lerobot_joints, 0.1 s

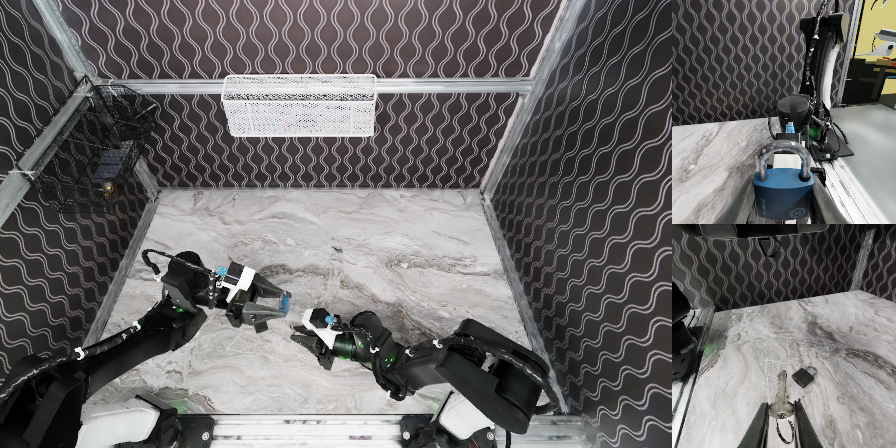R joints 52 86 16 60 -21 -1, 181 21 128, 29 94 -18, 95 -30 -5, 18. L joints -24 72 31 40 77 2, 189 44 259, -18 -98 0, -98 18 -2, 37. Camera -121 -66 892, 63 0 -78, 0 -100 0
{"right_j1.pos": 51.9, "right_j2.pos": 86.5, "right_j3.pos": 15.5, "right_j4.pos": 59.7, "right_j5.pos": -20.9, "right_j6.pos": -1.3, "right_grip.pos": 19, "left_j1.pos": -23.7, "left_j2.pos": 72.4, "left_j3.pos": 31.3, "left_j4.pos": 40.4, "left_j5.pos": 77.0, "left_j6.pos": 2.3, "left_grip.pos": 40}

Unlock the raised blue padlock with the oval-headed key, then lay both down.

{"right_j1.pos": 51.4, "right_j2.pos": 81.0, "right_j3.pos": 16.9, "right_j4.pos": 61.5, "right_j5.pos": -22.0, "right_j6.pos": -0.5, "right_grip.pos": 0, "left_j1.pos": -24.2, "left_j2.pos": 73.1, "left_j3.pos": 31.8, "left_j4.pos": 37.9, "left_j5.pos": 76.7, "left_j6.pos": 2.7, "left_grip.pos": 0}
